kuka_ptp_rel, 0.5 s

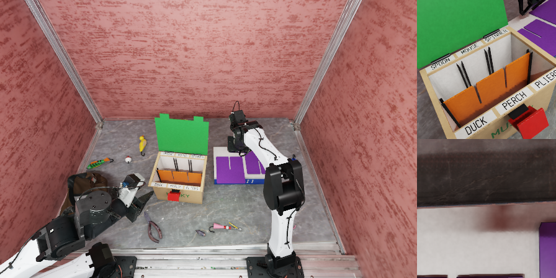R joints 15 115 101 -55 3 16, 455 -189 122, 35 2 -94, 0 -100 -2, 35. L joints -52 32 44 -36 -17 1, 181 144 264, 75 -52 -41, -61 -78 -14, 39. Camera -117 -56 892, 63 0 -77, 0 -100 1

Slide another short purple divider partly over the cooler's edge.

R: PTP_REL {A1 -10.72, A2 4.93, A3 6.57, A4 -1.24, A5 -2.74, A6 -10.25}
R: GRIP(35.1)
L: PTP_REL {A1 -9.02, A2 23.07, A3 -2.32, A4 29.24, A5 -5.33, A6 27.09}
L: GRIP(40.3)
